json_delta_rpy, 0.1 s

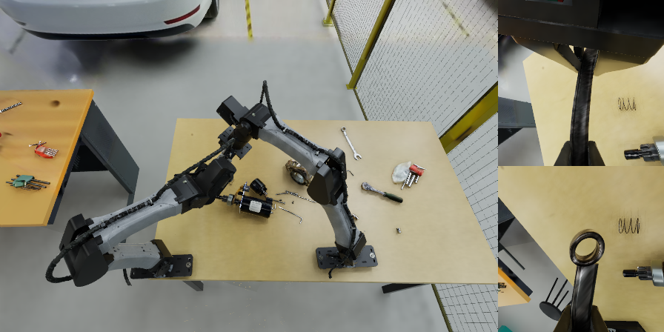R 328 85 197, 13 42 -90, -60 -69 -41, 15. L 261 124 206, 78 -5 -62, -41 -79 -46, 13. Camera -185 38 957, 52 -3 -86, -5 -100 1

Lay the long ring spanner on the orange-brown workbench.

{"right": {"position": {"x": 0.6, "y": -0.3, "z": -1.3}, "rotation": {"roll": -0.1, "pitch": 0.3, "yaw": 0.1}, "grip": 0.41}, "left": {"position": {"x": 0.2, "y": -0.3, "z": 0.7}, "rotation": {"roll": -0.2, "pitch": -0.2, "yaw": 0.1}, "grip": 0.00}}
